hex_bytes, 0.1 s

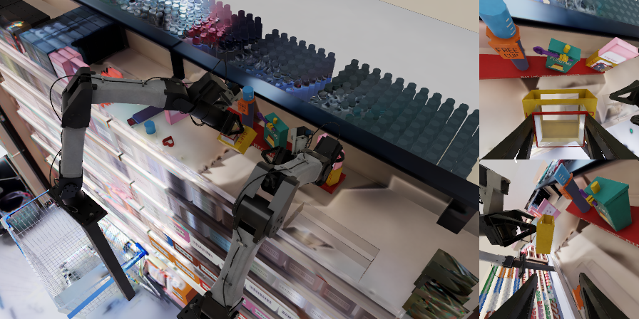R 94 852 750, -63 38 68, 67 71 23, 61. L -18 829 857, 61 74 28, 65 -27 -71, 65. Camera 1023, 0 75 66, 100 0 0

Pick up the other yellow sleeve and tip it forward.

7FD80780A8018057F454F8008618307DA85B7EABEE
